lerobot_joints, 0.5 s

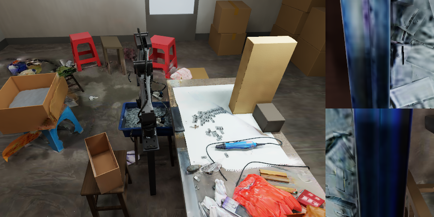R joints 92 116 22 4 4 99, 6 -133 115, 7 0 -100, -12 -99 -1, 17. L joints -83 112 22 1 -5 -76, 35 133 127, 8 0 -100, -12 -99 -1, 47. Camera -40 -1077 1091, 11 76 -64, 99 -15 0
{"right_j1.pos": 91.6, "right_j2.pos": 116.2, "right_j3.pos": 21.8, "right_j4.pos": 4.1, "right_j5.pos": 3.8, "right_j6.pos": 98.6, "right_grip.pos": 18, "left_j1.pos": -83.3, "left_j2.pos": 112.1, "left_j3.pos": 21.8, "left_j4.pos": 0.7, "left_j5.pos": -4.9, "left_j6.pos": -76.1, "left_grip.pos": 50}

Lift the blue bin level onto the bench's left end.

{"right_j1.pos": 91.4, "right_j2.pos": 116.5, "right_j3.pos": 22.8, "right_j4.pos": 2.6, "right_j5.pos": 4.7, "right_j6.pos": 98.0, "right_grip.pos": 0, "left_j1.pos": -83.1, "left_j2.pos": 116.7, "left_j3.pos": 21.6, "left_j4.pos": 5.9, "left_j5.pos": -4.6, "left_j6.pos": -76.4, "left_grip.pos": 47}
